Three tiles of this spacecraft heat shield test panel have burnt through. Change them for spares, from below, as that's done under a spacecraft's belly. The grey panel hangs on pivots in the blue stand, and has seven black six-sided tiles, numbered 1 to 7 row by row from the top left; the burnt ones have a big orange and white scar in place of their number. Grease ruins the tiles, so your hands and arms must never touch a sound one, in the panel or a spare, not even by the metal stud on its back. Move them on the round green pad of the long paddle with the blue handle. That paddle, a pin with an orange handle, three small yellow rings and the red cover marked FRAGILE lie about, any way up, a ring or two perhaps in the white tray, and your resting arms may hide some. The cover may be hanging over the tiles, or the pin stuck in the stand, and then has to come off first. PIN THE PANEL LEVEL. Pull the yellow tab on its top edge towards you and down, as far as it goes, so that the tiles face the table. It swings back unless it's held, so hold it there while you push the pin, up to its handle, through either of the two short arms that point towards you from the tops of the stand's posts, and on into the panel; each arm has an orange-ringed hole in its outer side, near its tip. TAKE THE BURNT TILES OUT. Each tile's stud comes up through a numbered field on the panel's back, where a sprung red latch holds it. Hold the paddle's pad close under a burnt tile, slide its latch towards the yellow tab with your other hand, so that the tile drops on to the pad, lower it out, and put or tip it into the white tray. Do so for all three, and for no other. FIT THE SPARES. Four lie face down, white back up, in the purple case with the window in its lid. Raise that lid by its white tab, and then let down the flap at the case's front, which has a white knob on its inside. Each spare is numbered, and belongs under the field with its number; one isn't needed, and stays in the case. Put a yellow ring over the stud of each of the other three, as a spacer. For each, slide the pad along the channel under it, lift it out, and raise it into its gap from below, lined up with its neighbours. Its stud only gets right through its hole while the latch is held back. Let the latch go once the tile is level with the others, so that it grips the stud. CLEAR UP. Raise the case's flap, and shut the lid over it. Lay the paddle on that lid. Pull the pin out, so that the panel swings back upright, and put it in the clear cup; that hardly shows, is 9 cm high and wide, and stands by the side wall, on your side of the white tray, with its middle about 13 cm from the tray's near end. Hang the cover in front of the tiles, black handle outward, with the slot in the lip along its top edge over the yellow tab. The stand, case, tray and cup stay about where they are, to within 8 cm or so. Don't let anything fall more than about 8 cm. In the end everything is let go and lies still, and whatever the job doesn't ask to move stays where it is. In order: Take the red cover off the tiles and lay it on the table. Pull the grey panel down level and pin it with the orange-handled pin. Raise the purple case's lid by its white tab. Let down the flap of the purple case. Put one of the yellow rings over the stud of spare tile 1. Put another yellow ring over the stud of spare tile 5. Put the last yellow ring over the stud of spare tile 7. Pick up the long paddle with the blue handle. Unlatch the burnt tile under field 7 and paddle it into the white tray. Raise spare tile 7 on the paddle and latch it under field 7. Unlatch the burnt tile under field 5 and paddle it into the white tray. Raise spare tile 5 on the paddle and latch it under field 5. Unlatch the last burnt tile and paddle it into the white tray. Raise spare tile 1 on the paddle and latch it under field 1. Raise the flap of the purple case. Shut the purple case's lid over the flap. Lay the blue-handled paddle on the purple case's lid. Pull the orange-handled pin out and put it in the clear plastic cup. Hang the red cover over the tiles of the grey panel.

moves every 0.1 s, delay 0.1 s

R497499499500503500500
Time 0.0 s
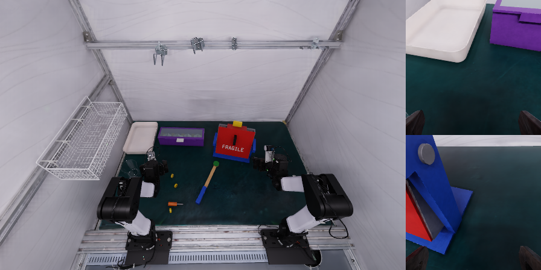C549 R584704387489548587599505510093 L429706380475546585596505526092

R495497498500506500500
R485494495501508500486
R475490493503510500486
R469485492505511499479
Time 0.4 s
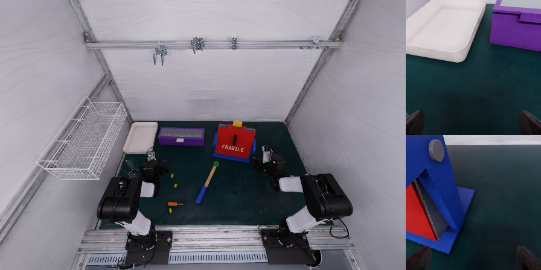C549 R581705386492549587600504507083 L429706380475546585596505526092

R469482492506513499485
R480484494505513499492
R482481497506514499485
R479476501507514499485
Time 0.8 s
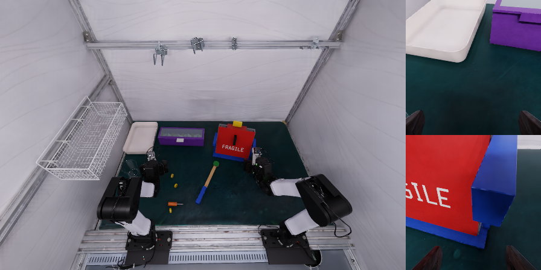C549 R568703382497547588600501503062 L429706380475546585596505526092

R476472503508512499492
R470465507510512499487
R469462510510513498487
R466459513510513497492
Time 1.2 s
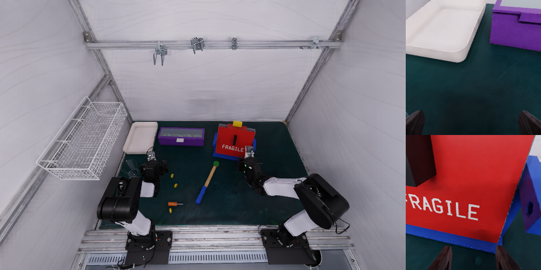C549 R556695383504540592600499497042 L429706380475546585596505526092

R468457514509512497500
R480466516507512497500
R488475517505511498500
R497489514502509498500
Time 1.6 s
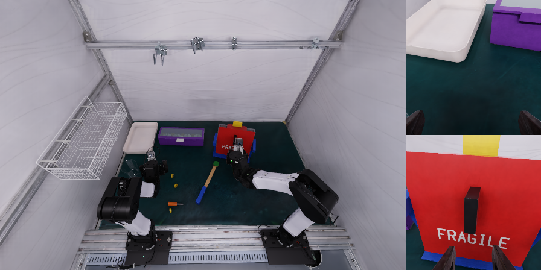C549 R544681389511530595599498490038 L429706380475546585596505526092

R500496511501507499500
R501498508501505500500
R501497509501504501500
R501496507501503502500
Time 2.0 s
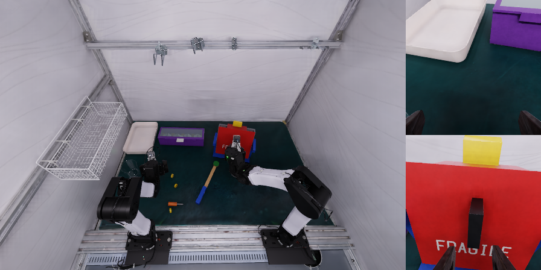C549 R544681392516529594599495485038 L429706380475546585596505526092

R500495505502503502500
R500496504502503502500
R500496504502502501500
R500495504502502502500
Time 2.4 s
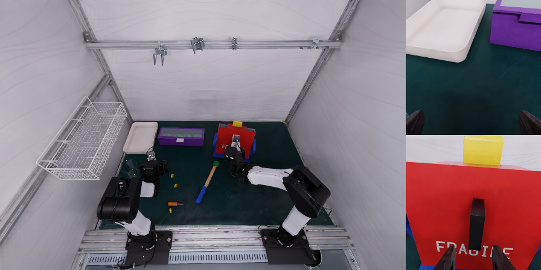C549 R543681392516529594599495485038 L429706380475546585596505526092

R500494504502502502500
R500494504502502502500
R500495503
R501498501
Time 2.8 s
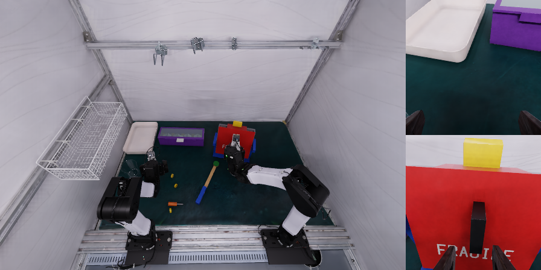C549 R543680393517528594599496484038 L429706380475546585596505526092

hold
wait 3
R501501505500501500500
R502502509500502500500
R504504516499503500500
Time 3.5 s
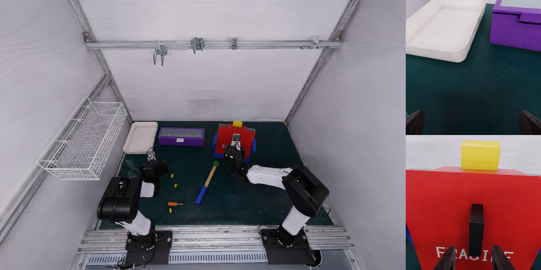C549 R544680394518528594598497482038 L429706380475546585596505526092

R506504520500504500500
R505504518500504500500
R503504514
R500502507
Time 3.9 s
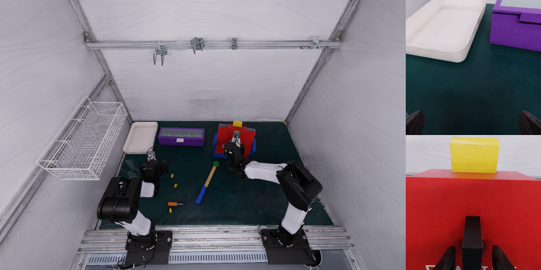C549 R546682400523528593597497477038 L429706380475546585596505526092

R499499503
R499498501500500500469
R498498501500500500469
R499499501500500500485
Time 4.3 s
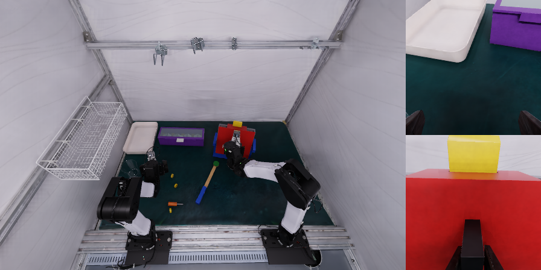C549 R546682401523528593597497477018 L429706380475546585596505526092

R499499500500500499492
R499499500500500499492
R499499500500500500492
R500497501499500499490
R501495501498499498490
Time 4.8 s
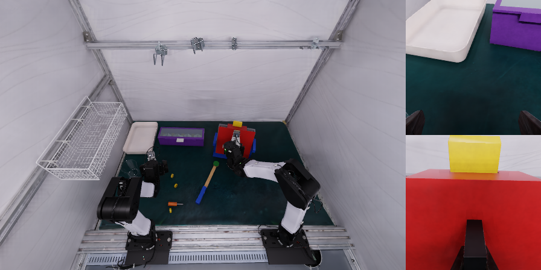C549 R546682401523528593597497477015 L429706380475546585597505526092

R501491502498499498490
R501486503
R502481503498499500490
R502477504
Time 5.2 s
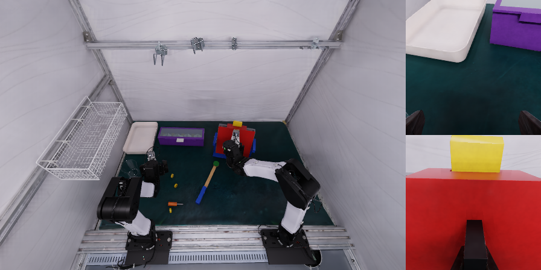C549 R546682402524530592597495476015 L429706380475546585597505526092

R503471504499499501490
R503466505500498502490
R503460505502498503490
R503454506504499504490
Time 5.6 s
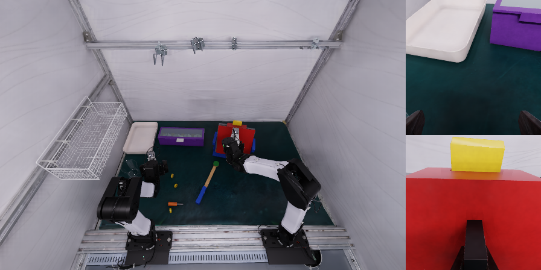C549 R546680402525535590597493476015 L429706380475546585597505526092

R503456505505499503490
R503458505507499503490
R503462503508499503490
R503467502507499503490
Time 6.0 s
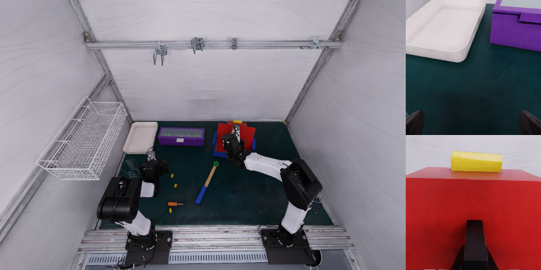C549 R546677404525537590597493476015 L429706380475546585597505526092

R503473500506499502490
R502476499505499502490
R502478499505499502490
R502484500504500502490
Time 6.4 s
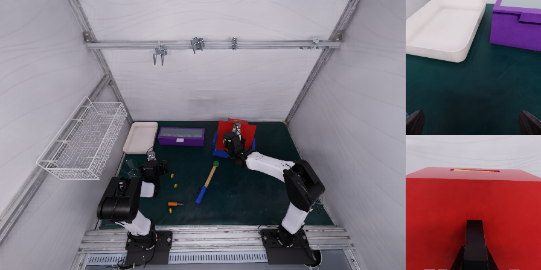C549 R546672404523534591597495477015 L429706380475546585597505526092

R502492500
hold
R500505500
R500505500
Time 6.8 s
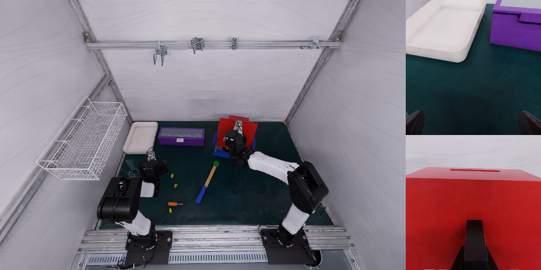C549 R547668404522531592597497477015 L429706380475546585597505526092

R500505500
R500504500
R500504500
R500504500
R500504500
R500504500
R500504500
R499505493499501499490 L505503495496506502500
R499506485499502499490 L511506491492513505500
R498506475499503499490 L517505485489519508490
R497507465498503499490 L520503481488523509490
R496503459 L520503478488524510489
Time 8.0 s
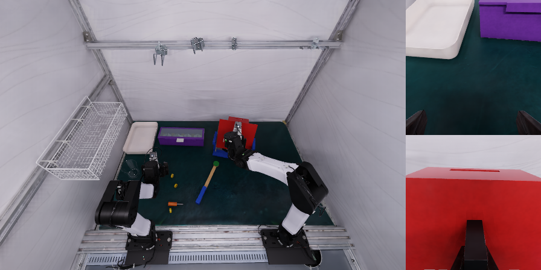C549 R546669401524532592597496476015 L433707378482550585598510514085

R497498457 L520506476488525510494
R498499457499500502490 L520510474487526510490
R497504456497499501490 L520511473487526510493
R510511465493498501490 L521510472487527510490
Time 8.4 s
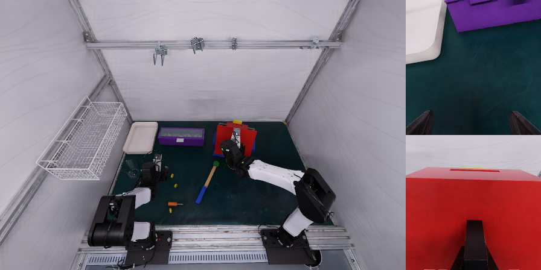C549 R542669389523532592597496477015 L438705372497555583598520491072

R522515473489497501490 L522509471487527510493
R536517479485497500490 L520509471488525509490
R542519481483496500490 L518508473489524508494
R538520481482495500490 L515506477491521507500
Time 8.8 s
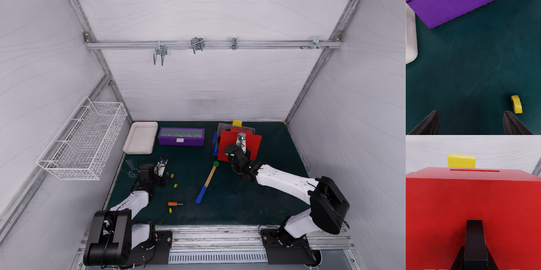C549 R549669382522538590597496478015 L443706364510563577590527466059

R536524479481494501490 L514504479493520506493
R534526478480493501490 L514501480494519505493
R536527476479493501490 L513498481495519505500
R536526474479493502490 L513496481495519505494
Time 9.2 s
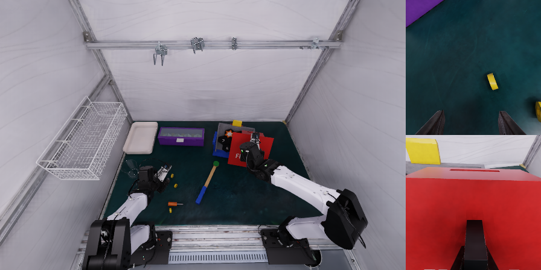C549 R563671378522550584597496477015 L447708357519570569581529449051

R534525472479492502490 L513496481495520505494
R532526471479492503490 L513495481496520504500
R530528470479492503490 L513496479495520504493
R529529469479492504490 L514496478495520504493
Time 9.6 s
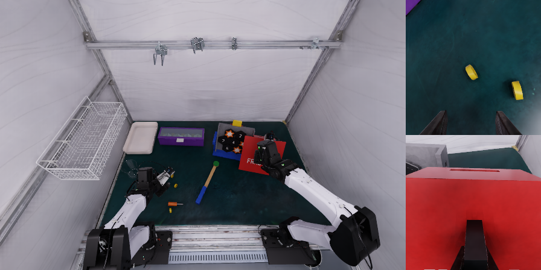C549 R578674373520562576597496477015 L449709351526574562569530434044

R527529469479492504490 L514495478496520504500
R526531470479492504490 L514494477496520503493
R525532472479492505490 L515494475496521503493
R523533475479492506490 L515494476495520503500
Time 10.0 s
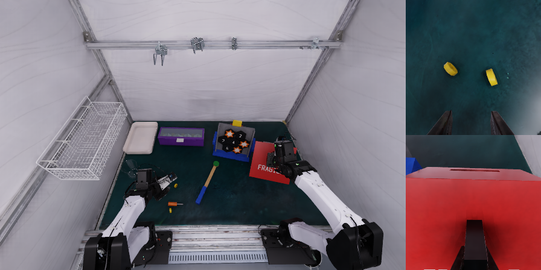C549 R592678366520574565597495476015 L452708345532578554555531423034

R521536478479493506490 L514495475495520503500
R518539483480492506490 L513495474495520502500
R517540487480493507490 L513495472495521502500
R517539488481493507490 L513494472495521502500
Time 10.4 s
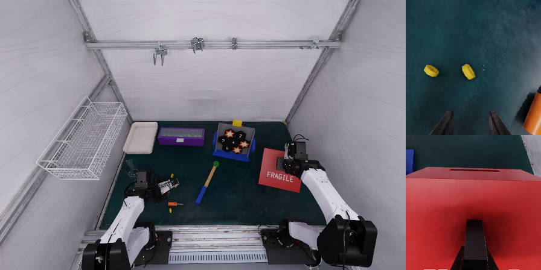C549 R604687361519585550597493475015 L454708339536582545540530413033

R517537490483494508490 L513493471495521502500
R515532492485494508490 L513493471496521501500
R511531494486495508490 L512493470496522501500
R507532495486496508490 L511494468495523502500
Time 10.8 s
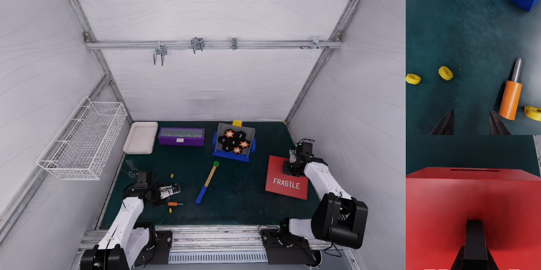C549 R615699358517593534596492474015 L455708332540585535523528407033

R499531495487496508490 L511500479497518501500
R494527495488497508490 L512506490499512500500
R491520496491497508490 L512512493499507499500
R490516497493498508490 L511518492497505498500
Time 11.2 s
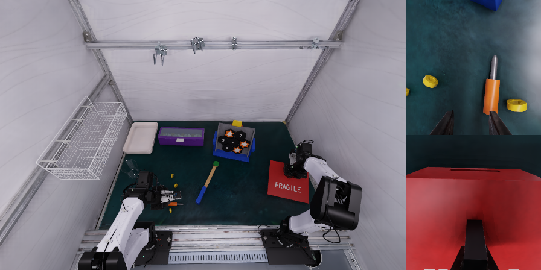C549 R618708357514597522597492476015 L457708327542586529507528404033

R490511496495498507490 L507514492497503498500
R490509495496498507490 L504507495497501498500
R490508494496498506518 L503501497
R490507494497498506518 L503501496
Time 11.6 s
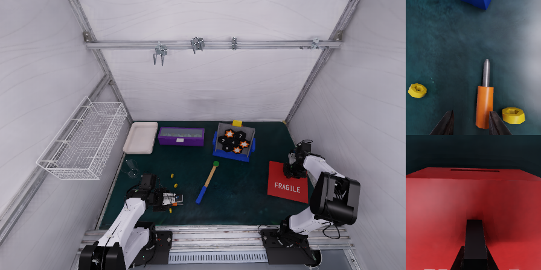C549 R618710358512597519597493476016 L459712326543587526504527404033

R489506494497498506514 L503501495498500498500
R489506494497498506500 L503501495497500498500
R490506493496499505500 L503501495497500498500
R491506493496499505500 L503501495497500498500
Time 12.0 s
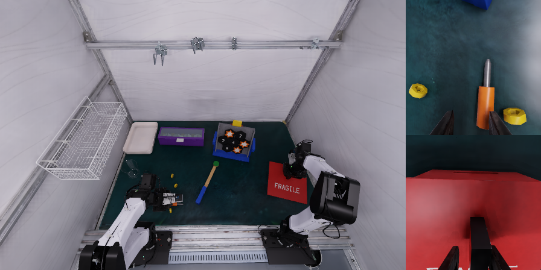C549 R618710358510597520597494477031 L459712326543587526504527404033

R494504493497499503500 L503500495
R496502495 L502501496
R498501497 L501501497
R498501497 L501501498
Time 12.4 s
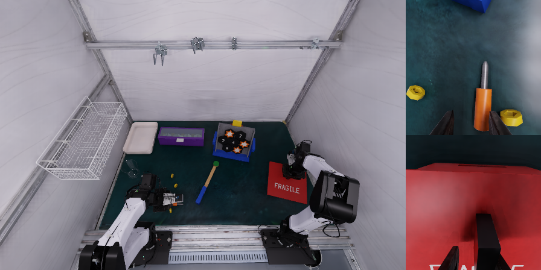C549 R616711357508598518597497477031 L460712325544586525505526403033

R499501498
R499501498
R500496498501500500500
R500490498504500499500
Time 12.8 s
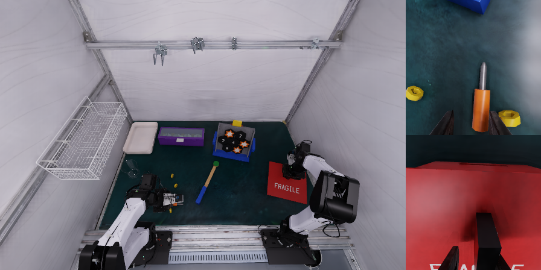C549 R616711357507598517597497477031 L460712325544586524505525403033

R499480497508500497500
R499472497511500496500
R500475499510500496500
R501479500509501497500
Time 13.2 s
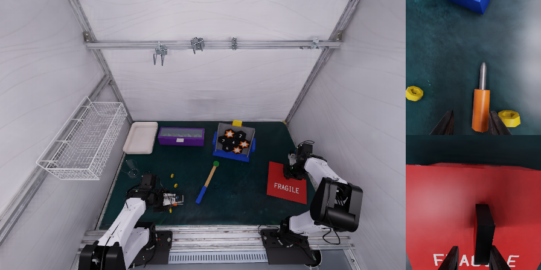C549 R616706356509597524597497477031 L460712325544586524505525403033

R500485499507500497500
R500485498506501497500
R501484500507501497500
R502485500507501497500
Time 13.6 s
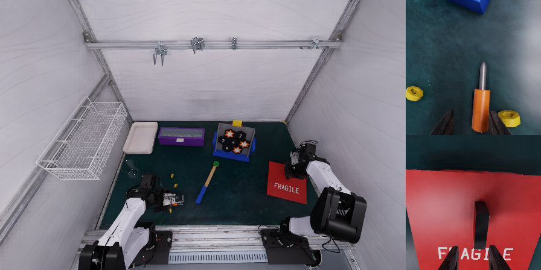C549 R615701356511595530597496477031 L460712325544586524505525403033

R502490500505501498500
R502491500504501498500
R501491501505501498500
R501489501505501498500
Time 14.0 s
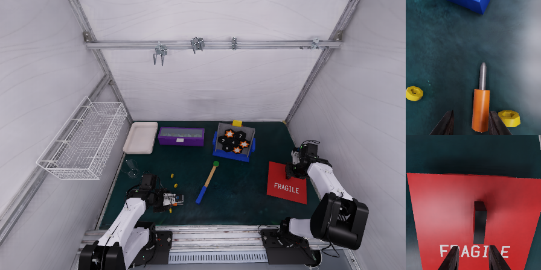C549 R615698355512593533597496477031 L460712325544586524505525403033

R502488501506501498500
R502491502505501498500
R502494502503501498500
R501497502
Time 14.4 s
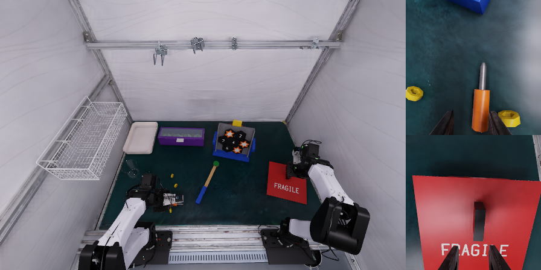C549 R615696355513592536597495477031 L460712325544586524505525403033

R502497501
R503497501
R503497501
R503497502
R503497502
R502498502
R502499502
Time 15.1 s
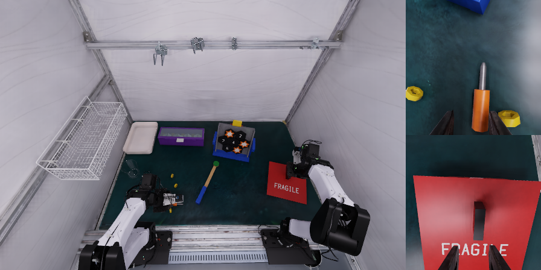C549 R615695355513592537597495477031 L460712325544586524505525403033

R502499502
R501499502
hold
hold
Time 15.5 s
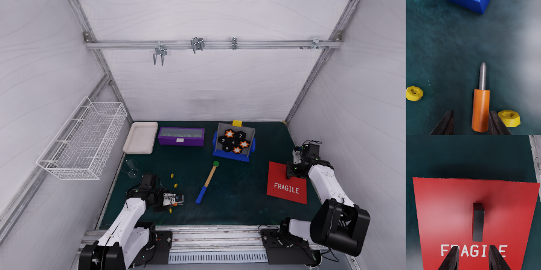C549 R616695356514592538597495477031 L460712325544586524505525403033

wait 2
R495497505501496501500 L499503501497500500500
R490494511502493502500 L499505501494500501500
R483488522504488503500 L499508501490500501500
R478481532506484503500 L499508503489500501500
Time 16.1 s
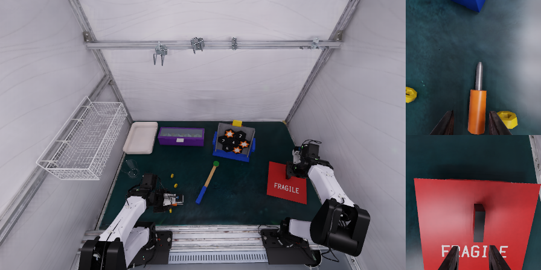C549 R615695356514591538597495477031 L460714324544587521505522402033

R475476539508482504493 L499504508491500501500
R474475540508481504493 L499502509494500501500
R475477538508482504494 L499500509496500501500
R474477538508482504493 L499500508496500501500
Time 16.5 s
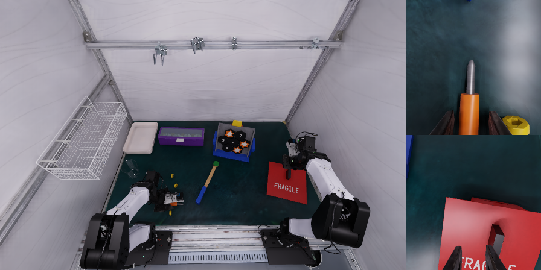C549 R608689367506589546600498492025 L460718323543590507504505400033

R472477538508481504494 L499500507496500501500
R472477538508481504500 L499500507496500501500
R471476538508481504495 L499499506
R470476538508481504495 L499497506
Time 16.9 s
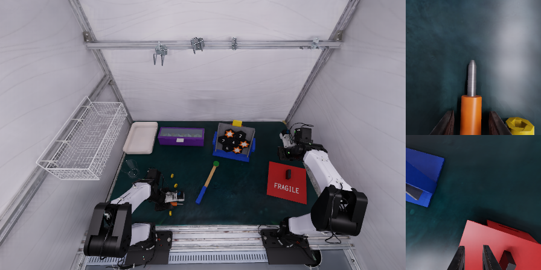C549 R602682378496585552600501507018 L460720324543590501504499400033

R470477536508481504500 L499497505
R469478535509481504495 L499497505
R469478535509481504495 L499497505
R470478534509481503500 L499497505
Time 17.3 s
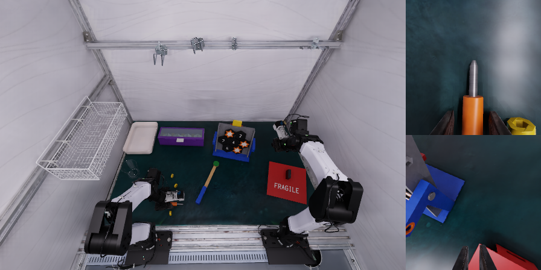C549 R594676388485581557598502522012 L460720324543590501504499400033

R468477536510481503500 L499498504
R467478535510480503500 L499498502
R468479533509481504500
R466480533510481504495
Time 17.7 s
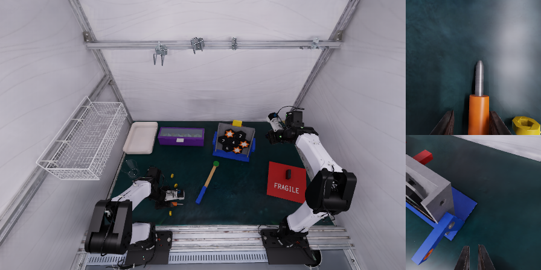C549 R586670399475576560593502537010 L460719325543590502504500400033

R465481532510480504495
R464483530510481503500
R462485530510481503500 L500500499500500500493
R460487530510481504500 L500500499500500500493
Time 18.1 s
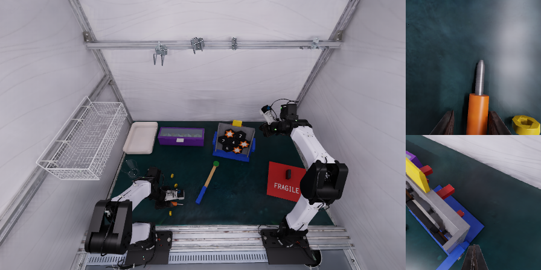C549 R577664408464570562586500550001 L460719325542591502504500400031

R462489528510481504500 L500500499500500500486
R462491528510481504500 L500500499500500500486
R462492526509482503500 L500500500500500500487
R471493519508486503500 L500500500500500500491
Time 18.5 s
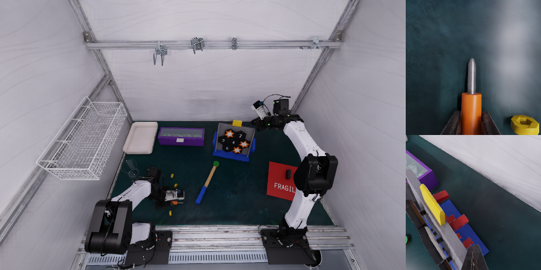C549 R567662417453564561578498562001 L459719325542591501504499400018

R477496514505489502500 L500500500500500500493
R483499511503492502500 L500500500500500500493
R488499510503494502500
R490503505501494501500
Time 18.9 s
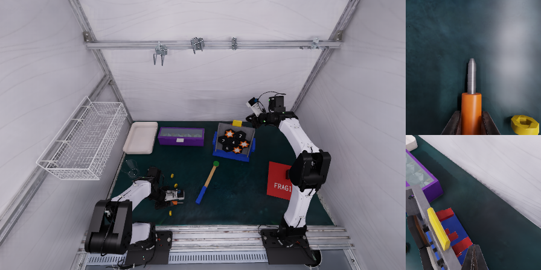C549 R561660421448560561574495567001 L459719325542591501504499400018

R492504503501495501500 L500495497499500500490
R494503504501495501500 L499491493497500500490
R494504504501495501500 L499484494
R494504504501495501500 L500482497
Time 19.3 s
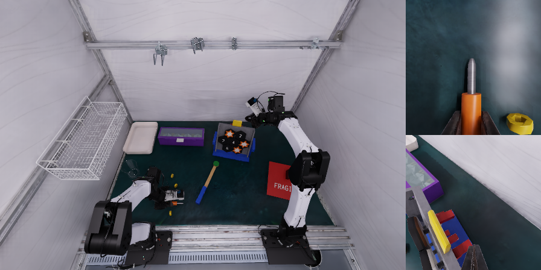C549 R560660422448560561573495568001 L459718324542591500504498400018

R495503503500496501500 L500482498
R496501502 L500486497
R498498500 L500490496
R499498498 L500491498500500500490
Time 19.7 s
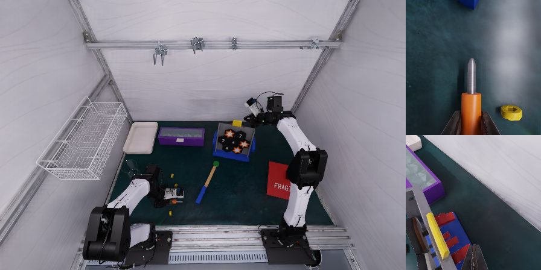C549 R559661423445559559571495571001 L459713324542591500504498400018

L500491501
L500490504502500499490
L500490505503500499490
L500493503
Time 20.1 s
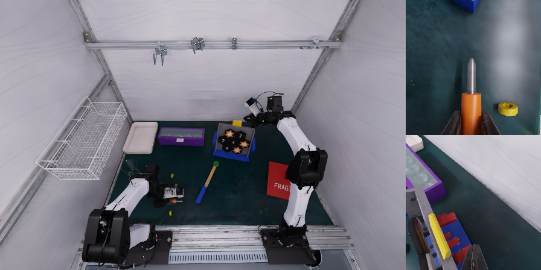C549 R559661423445559559570495571001 L459711324542591500504498400018

L501495502
L501497502
L501497502
L500497502
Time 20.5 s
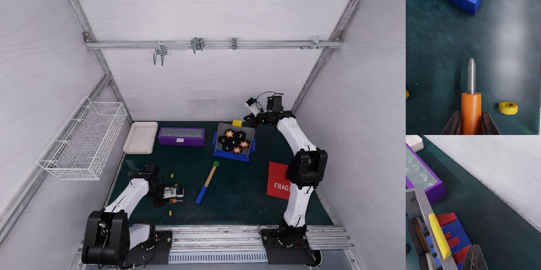C549 R559661423445559558570495571001 L459710325542591501504499400018

L500497502
L501497502
L501498502
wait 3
R496501504 L504497507502501499490
R492504507501499501500 L506494514503501498490
R486512512501498501500 L510490527505502497490
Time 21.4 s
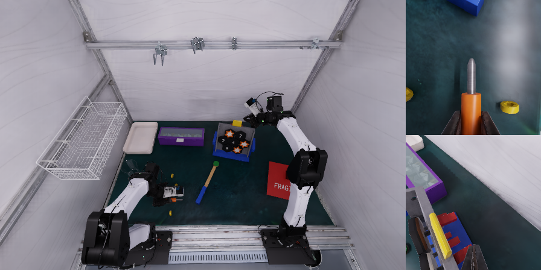C549 R558661422444559558570495571001 L459709326542591502504500400017

R482521518499498501500 L514488536506503496490
R486521518 L512492529505502497490
R489519513 L513491531506502497490
R493512508 L514491533506503497490
